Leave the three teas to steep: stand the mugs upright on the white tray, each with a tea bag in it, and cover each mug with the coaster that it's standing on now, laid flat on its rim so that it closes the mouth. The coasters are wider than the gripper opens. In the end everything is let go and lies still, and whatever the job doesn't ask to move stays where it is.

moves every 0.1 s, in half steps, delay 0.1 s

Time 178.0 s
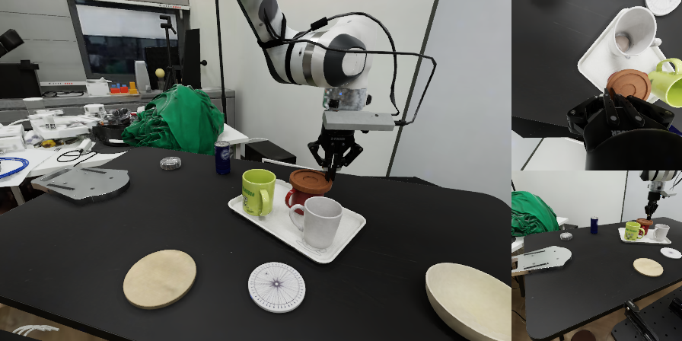C526 R549572392500600499400500500010e473453316

R493504507501500501514
R493502504501500501506
R493502502
R493502502
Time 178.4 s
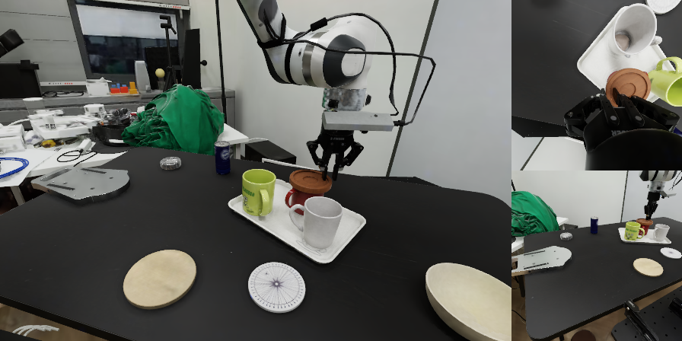C526 R548573393500600500400500500024e472453317

R494502500
R494502500
R494502500
R496502499
R496502499
R496502499
R496502499
R496502499
R496502499
R496502499
R496502499
R496502499
R496502499
R496474499
R496446499
R469440486500502500540
R443438470500504500540
R418442455499506501540
R403456443497508500540
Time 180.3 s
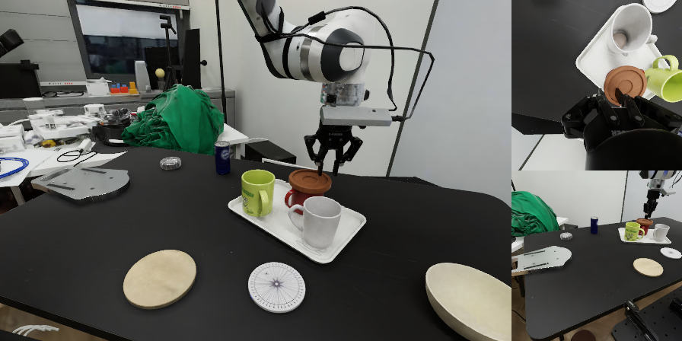C526 R546570393500600501400500500041e471451316

R395466433499508499540
R394476429499508499534
R417476434499506499524
R418478432499506499515
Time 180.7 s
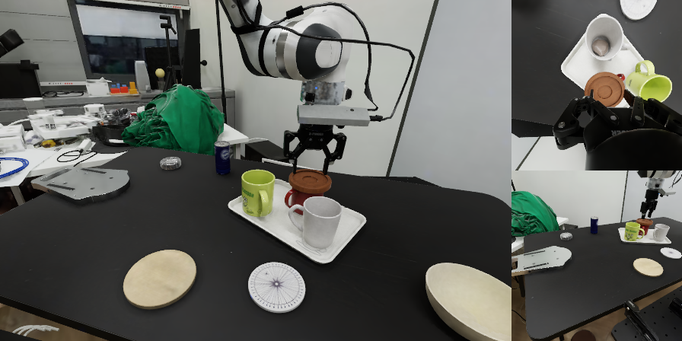C526 R533569389499600500400499502078e465442313

R417480434499506499506
R408484431500506497500
R422480442500506497500
R420480442500506497500
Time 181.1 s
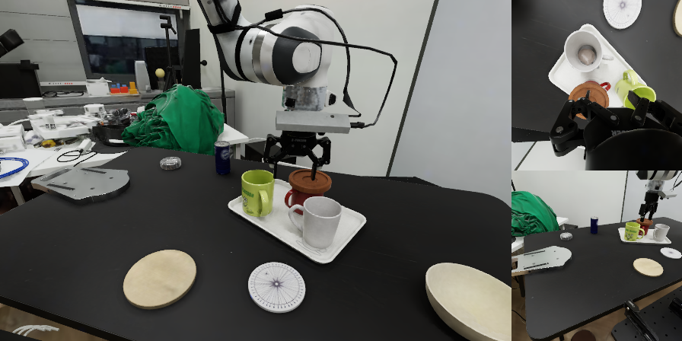C526 R521572382499600500400499503088e460436310

R417480439500506497500
R410484435500506497500
R424482444
R421482444
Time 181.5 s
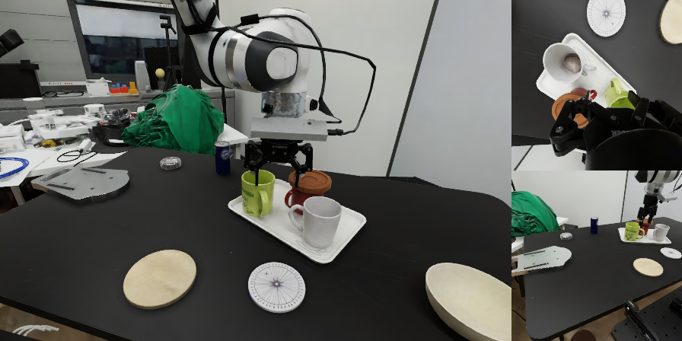C526 R510574376499600499400499505088e455432308

R418482444501506499500
R411484440501508499500
R424482449501506499500
R420482448501506499500
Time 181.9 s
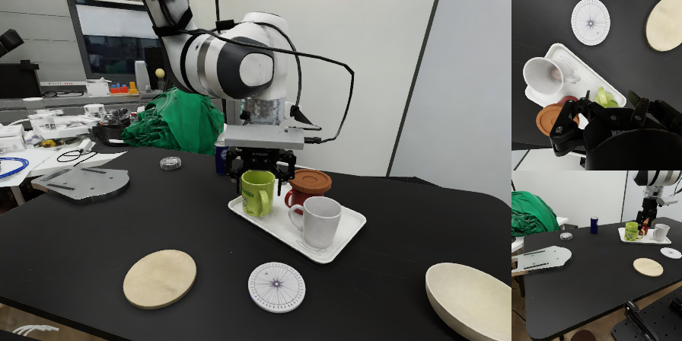C526 R502576371500600499400500506088e452429306

R415484447503506500500
R408486442503506500500
R423484451
R420486451503506500500
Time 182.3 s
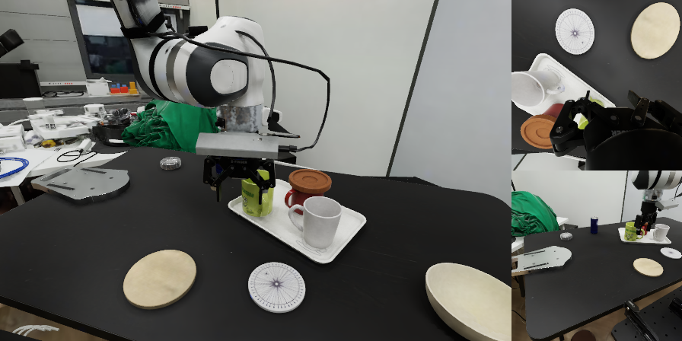C526 R491578366500600499400500507088e448426304

R417488451503506500500
R408494448503506500500
R424490455503506500500
R424496455503506500500
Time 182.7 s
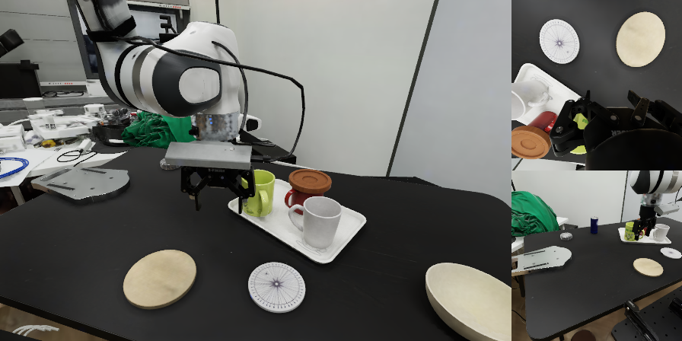C526 R481581360501600498400501509088e445425302

R424502455504508501500
R417510451504508501500
R433504458503506500500
R444516463503506500500
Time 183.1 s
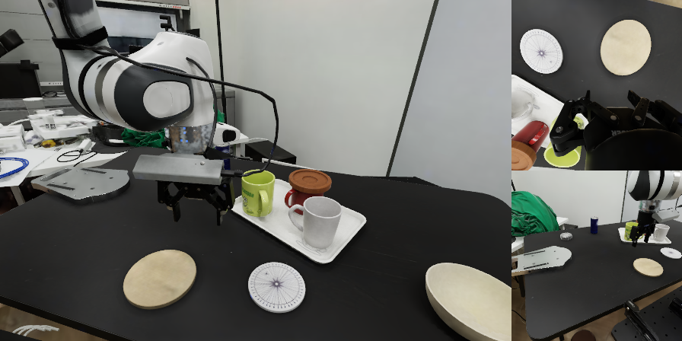C526 R469585355500600499401500511088e443425303

R454524470503506500500
R461532474501506499500
R470534477
R480528481500506500500
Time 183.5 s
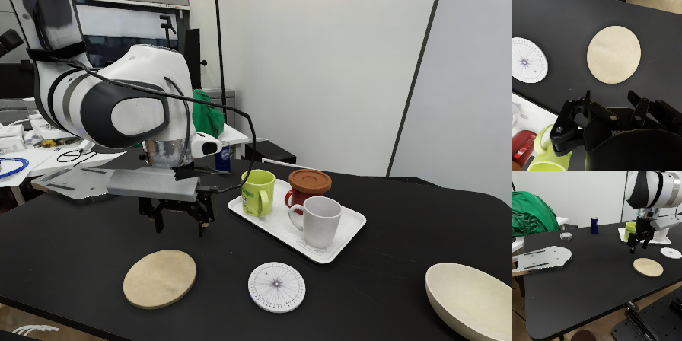C526 R462591351500600499401500512088e442427305

R490522487
R497516492
R503512497
R503510500
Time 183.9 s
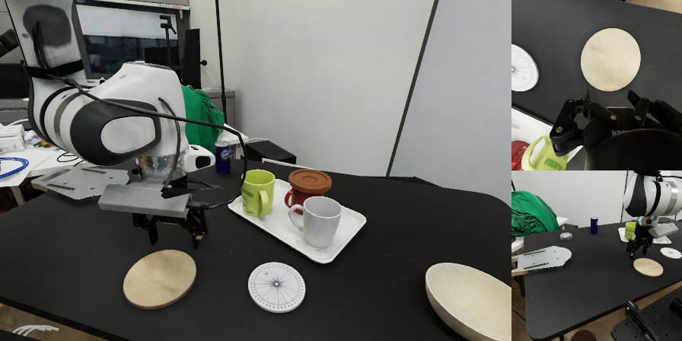C526 R460595349500600499401500513088e443430309

R501510504
R501510504
R501510504
R501504504
